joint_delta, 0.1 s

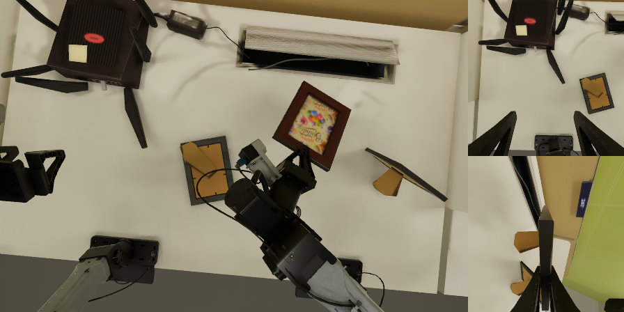R joints 52 93 73 -45 62 -29, 332 -128 223, 82 -39 -42, 39 -18 91, 13. L joints 14 77 98 -84 6 11, 276 360 305, 46 0 -89, 2 -100 1, 79. Camera 298 25 707, 2 -2 -100, 10 -99 2

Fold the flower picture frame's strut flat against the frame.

R579495470587483422487 L500500500500500500501
